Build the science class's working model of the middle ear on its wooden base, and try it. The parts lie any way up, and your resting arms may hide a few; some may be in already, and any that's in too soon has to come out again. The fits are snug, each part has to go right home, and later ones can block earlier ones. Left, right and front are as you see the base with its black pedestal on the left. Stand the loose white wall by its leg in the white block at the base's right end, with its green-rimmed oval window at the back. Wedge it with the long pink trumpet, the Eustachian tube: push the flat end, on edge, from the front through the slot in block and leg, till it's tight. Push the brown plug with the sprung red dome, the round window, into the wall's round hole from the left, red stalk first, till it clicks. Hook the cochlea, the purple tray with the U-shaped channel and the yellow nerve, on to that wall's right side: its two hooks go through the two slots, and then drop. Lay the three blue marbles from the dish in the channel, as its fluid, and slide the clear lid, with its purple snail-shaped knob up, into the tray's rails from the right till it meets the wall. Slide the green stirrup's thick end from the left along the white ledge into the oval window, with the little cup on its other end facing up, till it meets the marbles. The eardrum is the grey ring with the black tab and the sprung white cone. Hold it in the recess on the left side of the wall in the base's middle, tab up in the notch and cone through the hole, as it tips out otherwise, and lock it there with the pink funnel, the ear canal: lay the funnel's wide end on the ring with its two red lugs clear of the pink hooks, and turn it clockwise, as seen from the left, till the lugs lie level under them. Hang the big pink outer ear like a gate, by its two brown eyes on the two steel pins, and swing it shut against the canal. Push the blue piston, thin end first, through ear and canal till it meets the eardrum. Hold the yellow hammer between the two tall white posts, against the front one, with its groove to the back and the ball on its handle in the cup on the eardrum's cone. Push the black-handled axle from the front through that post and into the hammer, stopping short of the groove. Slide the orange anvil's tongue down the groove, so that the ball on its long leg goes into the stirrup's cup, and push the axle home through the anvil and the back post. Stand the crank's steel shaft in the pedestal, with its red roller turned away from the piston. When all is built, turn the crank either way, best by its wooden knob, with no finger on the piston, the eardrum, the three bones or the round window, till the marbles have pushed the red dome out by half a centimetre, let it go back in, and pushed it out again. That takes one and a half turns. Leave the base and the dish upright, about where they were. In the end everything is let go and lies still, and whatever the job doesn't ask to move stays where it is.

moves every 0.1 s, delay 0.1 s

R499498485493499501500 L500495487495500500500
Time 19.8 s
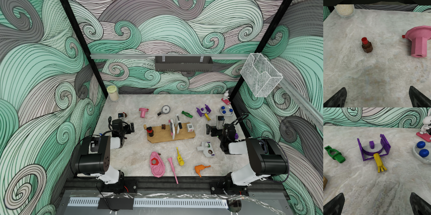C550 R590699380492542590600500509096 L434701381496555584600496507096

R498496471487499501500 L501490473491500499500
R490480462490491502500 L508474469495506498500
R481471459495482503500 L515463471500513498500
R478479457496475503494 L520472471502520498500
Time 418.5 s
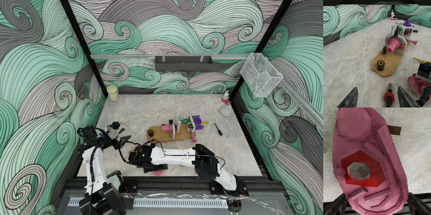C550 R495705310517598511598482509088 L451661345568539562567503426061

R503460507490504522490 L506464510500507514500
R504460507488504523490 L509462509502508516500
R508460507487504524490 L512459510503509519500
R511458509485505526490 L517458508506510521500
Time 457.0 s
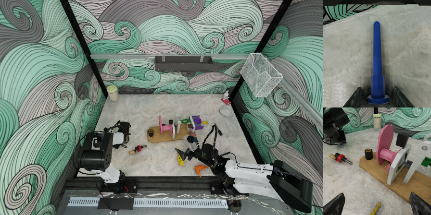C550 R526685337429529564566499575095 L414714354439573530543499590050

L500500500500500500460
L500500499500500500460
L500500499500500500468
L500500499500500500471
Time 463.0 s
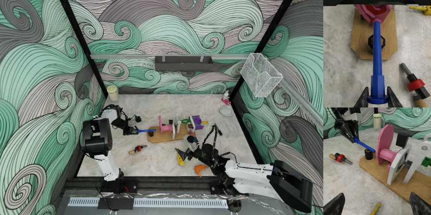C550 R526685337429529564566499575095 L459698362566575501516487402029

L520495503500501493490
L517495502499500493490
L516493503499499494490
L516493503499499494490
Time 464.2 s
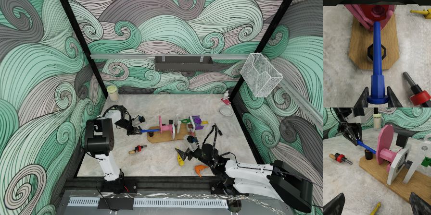C550 R526685337429529564566499575095 L464699363567575501515488402029

L510491501499500494490
L508492501499500495490
L505494501500500497490
L503496502
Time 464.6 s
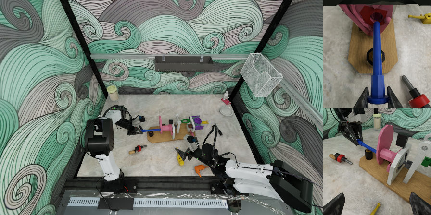C550 R526685337429529564566499575095 L466698363570572500514487402029

L501497502
L500498501
hold
hold
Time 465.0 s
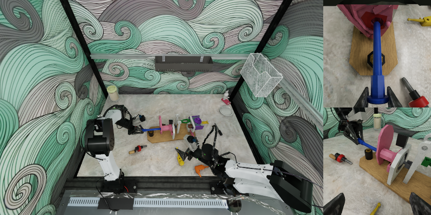C550 R526685337429529564566499575095 L467697364570571501514487402029

hold
L500501500
L502501500500500500490
L503501500
L504501501
L504501501
L504501501
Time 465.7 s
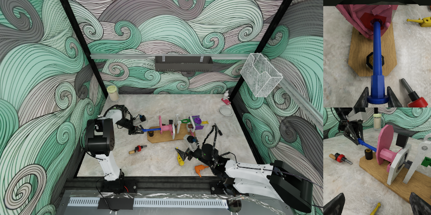C550 R526685337429529564566499575095 L468697363571571500514486402029

L504501502501499499490
L504501502
L504501502
L504501501
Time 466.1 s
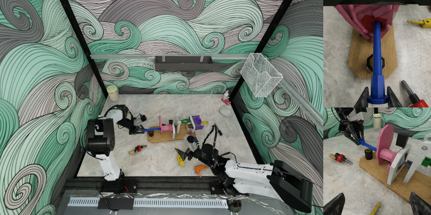C550 R526685337429529564566499575095 L469697364571571500514486402029

L505501500
L505502500
L503502500
L502502500
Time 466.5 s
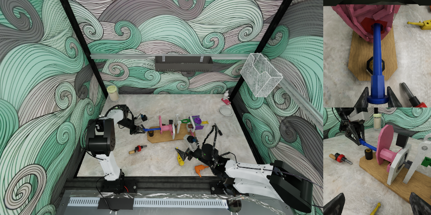C550 R526685337429529564566499575095 L470697364571570500514486402029

L500502500
L500502500
L500502499
hold
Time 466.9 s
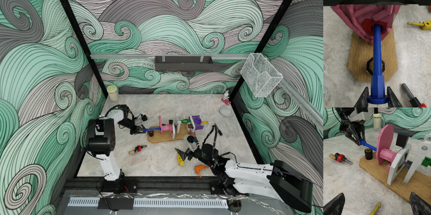C550 R526685337429529564566499575095 L470697364571570500514486402029

hold
hold
hold
hold
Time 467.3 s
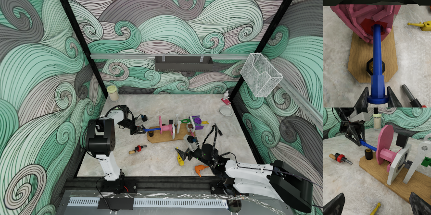C550 R526685337429529564566499575095 L471697364572569501514486402029

hold
L502500501
L506500501
L509500501
L510500502
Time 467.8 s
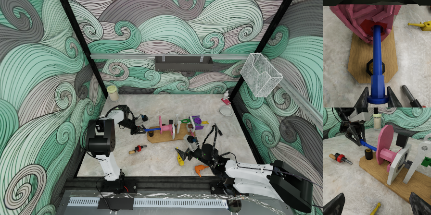C550 R526685337429529564566499575095 L472697364571570501514487402029

L507500501
L507500501
L508500501
L507501502
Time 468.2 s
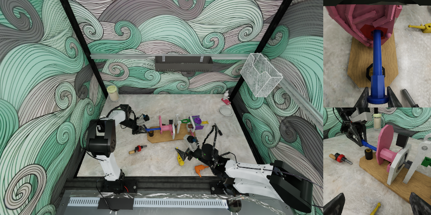C550 R526685337429529564566499575095 L474697364571570501515487402029

L508501502500501501490
L509500502
L508500502
L506500502
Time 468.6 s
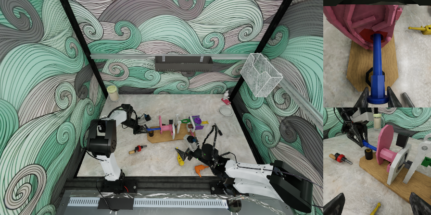C550 R526685337429529564566499575095 L476697365571570501514486402029

L503500502
L502500502
L502500501
L501500502
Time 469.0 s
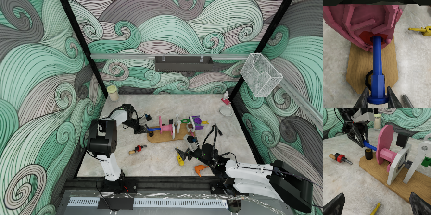C550 R526685337429529564566499575095 L477697365571570501515486402029

hold
hold
hold
hold
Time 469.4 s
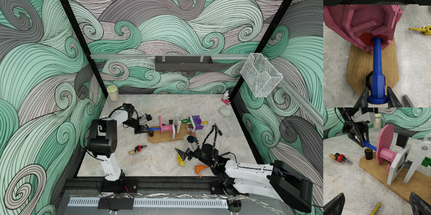C550 R526685337429529564566499575095 L477697365570571501514487402029

hold
L504501501
L507501501
L510501502
L512501502
L514501503
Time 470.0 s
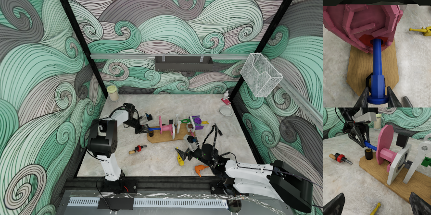C550 R526685337429529564566499575095 L478696365570571501514487402029

L515500503
L513500503
L513500503
L512500503
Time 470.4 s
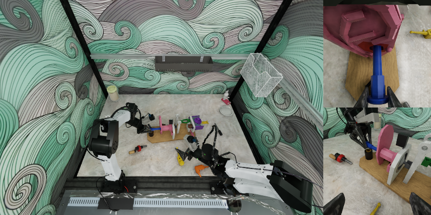C550 R526685337429529564566499575095 L481697365569572500515486402029

L514500503
L515500503
L515499503
L513499503501501497490
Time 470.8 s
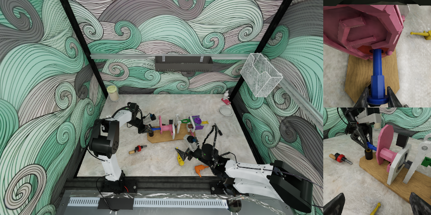C550 R526685337429529564566499575095 L483697365569573501515487402029

L510499502500501497490
L509499502500501497490
L509499502500501497490
L508499502500501497490
L507499502500501497490
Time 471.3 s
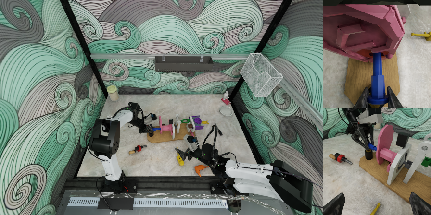C550 R526685337429529564566499575095 L484697366568573500514487402029

L505499501500501497490
hold
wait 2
L500499499500500498516
L500498499500500498516
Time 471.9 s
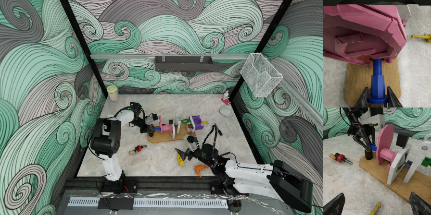C550 R526685337429529564566499575095 L486697366569572500514487402029

L500498499500500498515
L497502499
L496504500500499503500
L496504500500499503500
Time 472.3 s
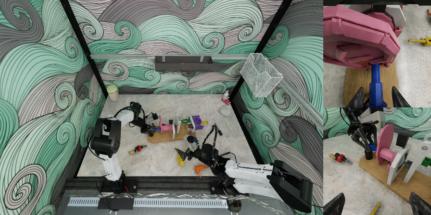C550 R526685337429529564566499575095 L487696366572569499512486402044

L496504500500499503500
L496504500500499503500
L496504500500499503500
L496504499
L497503499
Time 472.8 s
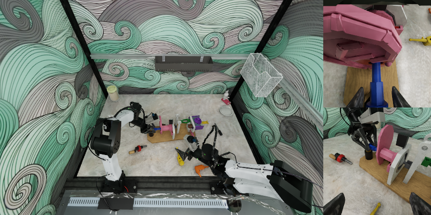C550 R526685337429529564566499575095 L487696366571570499513486402044

L498501499
hold
hold
hold
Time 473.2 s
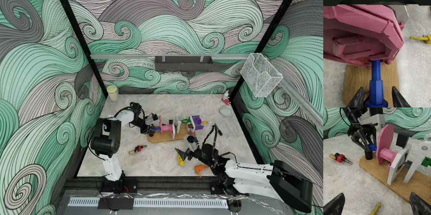C550 R526685337429529564566499575095 L486697366570571499513486402044

L497496500
L493493500
L491491500
L491488499
L492484498501501500500
L491480498
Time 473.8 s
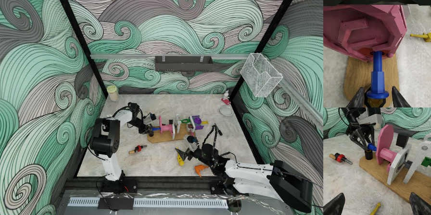C550 R526685337429529564566499575095 L483697365570571499515484402044

L488474501503502499500
L484471504504502499500
R504511497493501495500 L483471500507497496500
R507523494487503489500 L483472494509493493500
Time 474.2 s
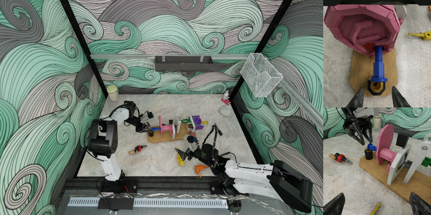C550 R526686337429531563566499575095 L477691367570572502517487402044

R509525491482505485500 L482471482510489490500
R509522490479507484500 L482470479510486488500
R509517490477509483500 L482471478509484486508
R511517490475511482500 L482471479509484485508
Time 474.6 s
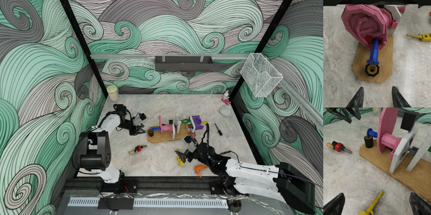C550 R527690335435547559568503573095 L470685360572567517529493405046

R512517489475511481488 L481471480510484485509
R514519489476512480488 L481471480510484486505
R515521488476511480485 L480471480511484486506
R515519488477511481491 L480471480511485486500
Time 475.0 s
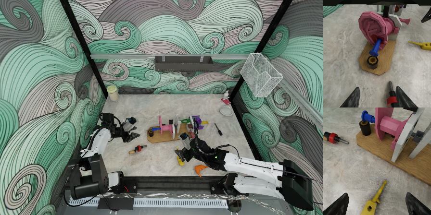C550 R526691332449570550575508566079 L460678351572555541550499414057

R514516488478510482487 L480474481510485486500
R513513488479509482491 L482476481509487487500
R512511489484507486495 L492482486505492489500
R512510488483507486491 L495484487504495490500
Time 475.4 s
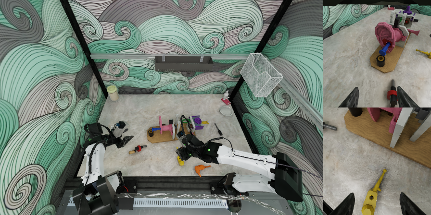C550 R527694331464584540581508557066 L451671346566543561566503425059

R512510487482507486491 L496486487504496490500
R510508490485505489500 L497490490503496492500
R510507489484506488491 L503492493503500494500
R511508486482506486491 L506494496502503495500
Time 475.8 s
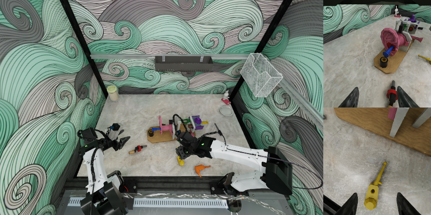C550 R527695329473591531584507553055 L449669343564539566571501430059

R508508486479507485495 L505495498501503496500
R509508485477507484500 L504496499501502497500
R512509483476508483500 L504495499501502497500
R513508483476509482500 L503496500501502498500
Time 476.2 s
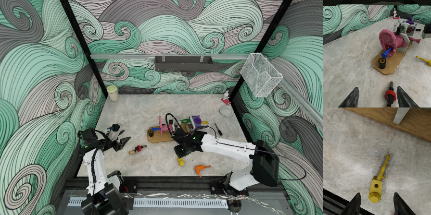C550 R526697327486598513588506547048 L450668342566537566571500429059

R513507484478509483500 L502498500
R513506485479508484500 L501498500
R511505488483507487500 L501498500
R510504489485506490500
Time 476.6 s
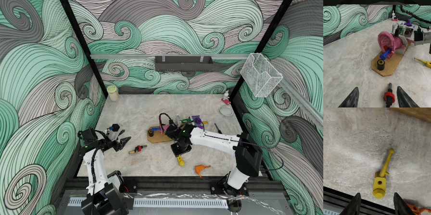C550 R524699326496600499591504541048 L450668342567536565570499428059

R509503490488505492500
R510501492491504493500
R510500493493503494500
R511500493495502494500
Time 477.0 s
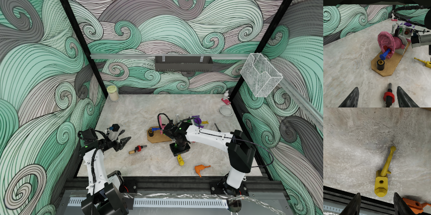C550 R524700326499600492593504538048 L450668342567536565570499428059

R511500493495502494500
R511500494496502494500
R511500494496501494500
R509500495496501495500
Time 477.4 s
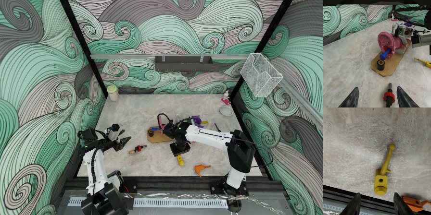C550 R525700325501600490593503537048 L450668342567535565570500428059

R507500496497501497500
R505500498
R503500499
hold
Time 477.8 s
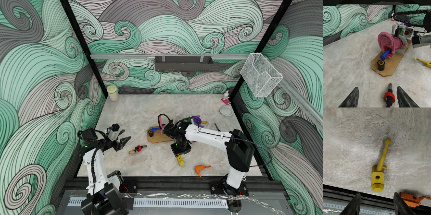C550 R527700324504599488593501536048 L450668342567535565570500428059

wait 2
R498510499
R496519499501499501500
R496519499
R497522498
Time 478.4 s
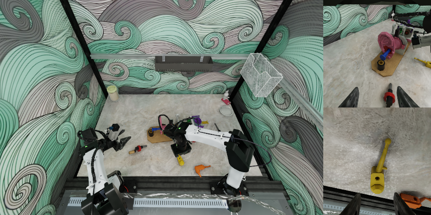C550 R527702324504599488593501536048 L450667342567535565570500428059

R498521499
R499521498501500500500
R498516498
R497514499
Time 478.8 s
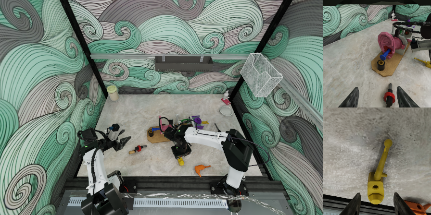C550 R528707323504599487594501535048 L450667342567535565570500428059

R497513498
R499514497
R499515497
R499515497
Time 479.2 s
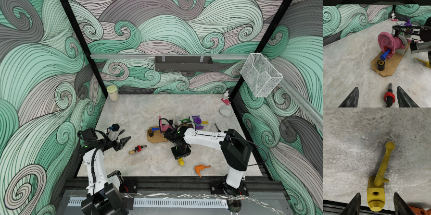C550 R528710323504599487594501535048 L450667342567535565570500428059

R498515497500499500500
R498511497
R497508498
R498506498
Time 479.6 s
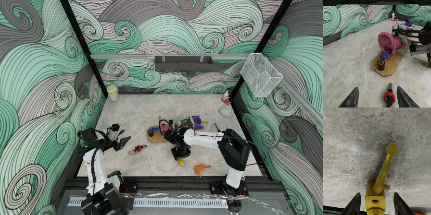C550 R528712323504599487594501535048 L450668342567536565570500428059

R498506498
R499506498
R499506498
R500505498
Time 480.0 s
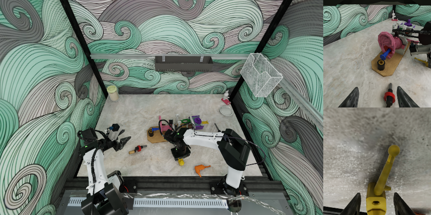C550 R527712323504599487594501535048 L450668342567536565570500428059

R500503499
hold
hold
hold
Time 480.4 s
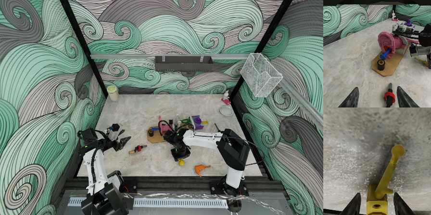C550 R527713322504599488593501536048 L450668342567536565570500428059

hold
hold
R500500499500500499460
R500500499500500499460
R500500500500500499472
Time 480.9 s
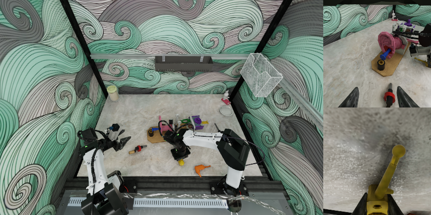C550 R527714322504599488593501535027 L450668342567536565570500428059

R500500500500500500473
R500500500500500500473
R500500500500500500473
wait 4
R501490499
R502480499499500499490
R501472499
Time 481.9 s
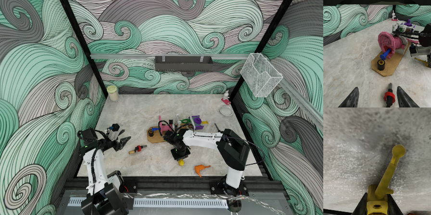C550 R528713322505599487593500536027 L450668342567536565570500428059

R498466501501500501490
R493465506501505505490
R490464509502511508490
R484459515502517513490 L499501500
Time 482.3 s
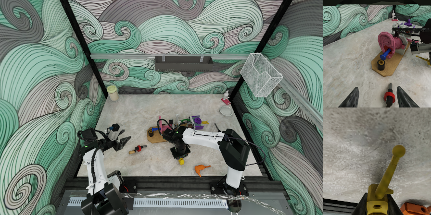C550 R526707322505599486594500533027 L450668342567536565570500428059

R479455518502520516490 L498502501499499501500
R478453521501522519490 L502507498493497505500
R478452521501522520490 L506511495487496509500
R479453521501522520490 L508512495483492514500
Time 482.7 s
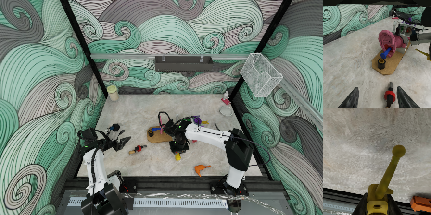C550 R521698328490599487598512514027 L451669342565541564570500428059

R477452522501521521490 L506511495482488517500
R476451525502521523490 L501502504487482519500
R475451526502520525490 L496495514492477519500
R477452526503518524490 L496483524500475514500
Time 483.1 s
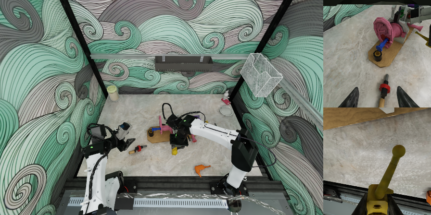C550 R517691332476596488597524495027 L457669340555558560571505430059

R478453525503516523490 L497474531507474510500
R480454523504514522490 L498467535512473506500
R482455522504513521490 L503461534516476501495
R483455522504512521490 L507457533517478496495
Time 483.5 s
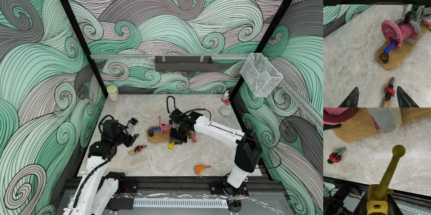C550 R513685337461592492590537478027 L461664345539562568578517440058

R484455523504511521490 L511456531518480493500
R486459520505509519490 L509462526516483492500
R486456521506509519490 L513461523516485490500
R486453521506509521490 L517459520516486487500
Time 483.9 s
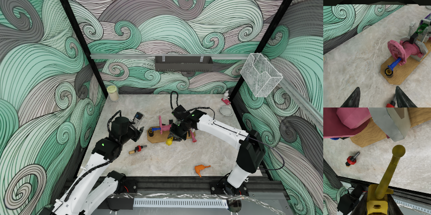C550 R510679342449586496582547467027 L468655351532552579585522452055

R487452523505510522490 L523455519517487485500
R488448526505512525490 L528452516517487480500
R489445528504513527490 L530450514518486477500
R491443527503513529490 L531451510517486474494
